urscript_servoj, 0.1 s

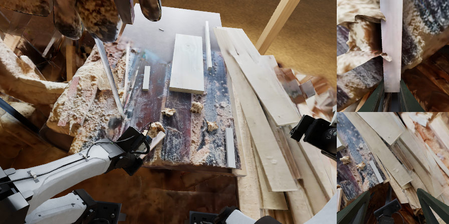R joints -42 77 97 -83 -6 -12, 219 -404 308, 41 -22 -88, -48 -88 -1, 92. L joints -33 74 31 -33 -1 4, 192 111 19, 22 -12 -97, -59 -81 -3, 29. Camera -2 -1 700, 56 -1 -83, 9 -99 7
servoj([-0.7358, 1.3431, 1.6964, -1.4519, -0.1103, -0.2014]) # right
rq_move(0) # right
servoj([-0.5695, 1.2859, 0.5365, -0.5726, -0.0178, 0.0635]) # left
rq_move(176) # left

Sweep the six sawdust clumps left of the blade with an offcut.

servoj([-0.3351, 1.1733, 0.4593, -0.6260, 0.0973, 0.3658]) # left
rq_move(255) # left
